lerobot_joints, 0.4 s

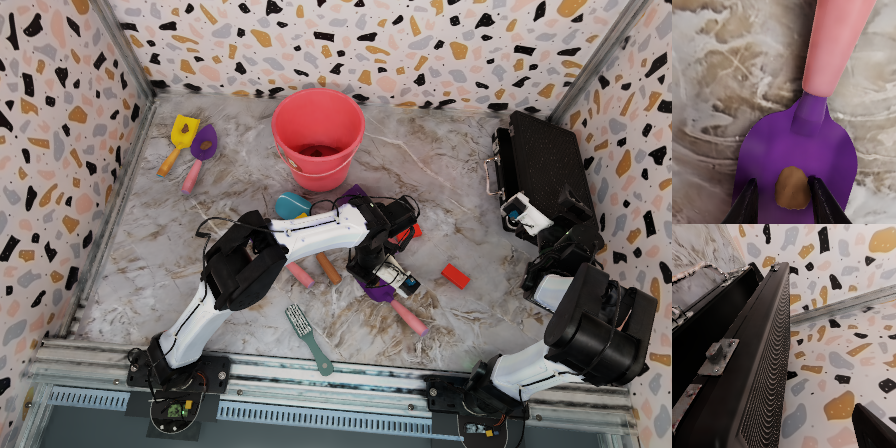R joints -27 96 28 56 -17 -74, 398 -455 130, 97 -16 -18, 11 -38 92, 92. L joints -55 132 103 -58 14 72, 233 -90 16, -15 -20 -97, -81 59 0, 31. Camera -90 -10 891, 46 2 -89, 8 -100 2
{"right_j1.pos": -26.8, "right_j2.pos": 96.0, "right_j3.pos": 27.7, "right_j4.pos": 55.8, "right_j5.pos": -17.4, "right_j6.pos": -73.6, "right_grip.pos": 99, "left_j1.pos": -55.0, "left_j2.pos": 131.6, "left_j3.pos": 102.8, "left_j4.pos": -57.7, "left_j5.pos": 14.4, "left_j6.pos": 71.6, "left_grip.pos": 34}

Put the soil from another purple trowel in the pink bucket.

{"right_j1.pos": -28.3, "right_j2.pos": 92.5, "right_j3.pos": 27.6, "right_j4.pos": 63.4, "right_j5.pos": -13.3, "right_j6.pos": -67.0, "right_grip.pos": 99, "left_j1.pos": -54.9, "left_j2.pos": 132.2, "left_j3.pos": 101.8, "left_j4.pos": -57.3, "left_j5.pos": 14.4, "left_j6.pos": 71.6, "left_grip.pos": 21}
